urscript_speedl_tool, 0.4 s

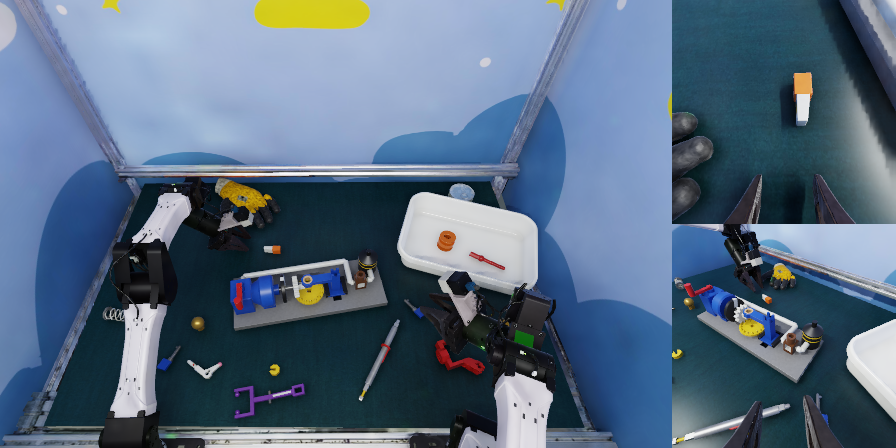R 188 686 358, -65 37 66, 71 0 70, 28. L -254 858 641, 71 70 2, -2 4 -100, 37. Camera 883, 0 77 64, 100 0 0

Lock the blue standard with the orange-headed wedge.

speedl(in_tool([0.000, 0.000, 0.000, 0.00, 0.00, 0.00]), a=5) # right
rq_move(178) # right
speedl(in_tool([0.004, 0.004, 0.004, -0.02, 0.02, 0.00]), a=5) # left
rq_move(158) # left
